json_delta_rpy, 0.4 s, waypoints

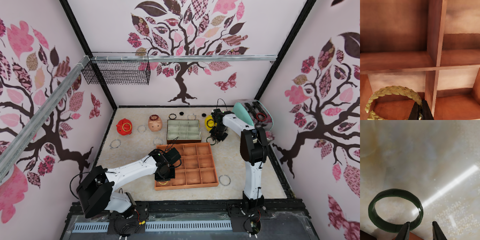R 392 -206 40, -1 1 -100, -67 -74 0, 27. L 143 108 61, 1 -12 -99, 5 -99 12, 5. Camera -123 47 883, 64 -1 -77, -1 -100 0

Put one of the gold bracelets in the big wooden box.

{"right": {"position": {"x": -1.7, "y": 0.2, "z": -9.5}, "rotation": {"roll": 0.5, "pitch": -0.2, "yaw": 2.2}, "grip": 0.27}, "left": {"position": {"x": -2.8, "y": 5.4, "z": -21.1}, "rotation": {"roll": 1.0, "pitch": 0.5, "yaw": -0.4}, "grip": 0.00}}
